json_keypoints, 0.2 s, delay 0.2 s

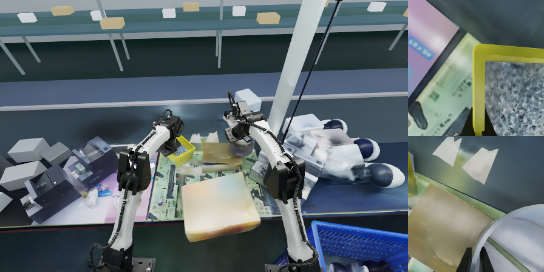R 532 -89 170, 43 29 -85, 49 -87 -4, 8. L 511 227 68, 25 20 -95, 67 -74 1, 4. Camera -129 -4 849, 70 5 -71, 5 -100 -2
{"right": {"points": [479.8, -123.0, 272.7, 524.9, -76.3, 170.8, 538.7, -101.0, 169.6]}, "left": {"points": [481.1, 202.6, 181.7, 518.6, 218.1, 68.2, 502.4, 236.0, 67.8]}}

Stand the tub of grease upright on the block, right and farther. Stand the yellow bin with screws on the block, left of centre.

{"right": {"points": [474.0, -122.3, 295.6, 524.7, -77.8, 195.9, 534.6, -95.2, 195.2]}, "left": {"points": [449.5, 210.3, 280.7, 500.7, 219.6, 172.1, 487.5, 234.2, 169.0]}}
